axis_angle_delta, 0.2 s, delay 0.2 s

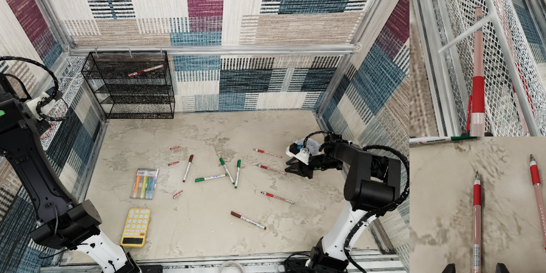R 370 -300 63, 28 69 -67, 92 -38 -1, 32. L 338 550 409, 56 48 -67, -29 -64 -71, 12. Camera -113 56 880, 63 -1 -78, -3 -100 -1

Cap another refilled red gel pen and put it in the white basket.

right position: 0.0 0.0 0.0; rotation: 0.01 0.02 1.00 0.1; gripper: 3.2
left position: 0.8 0.3 -0.3; rotation: -0.32 -0.62 0.72 0.6; gripper: 0.0
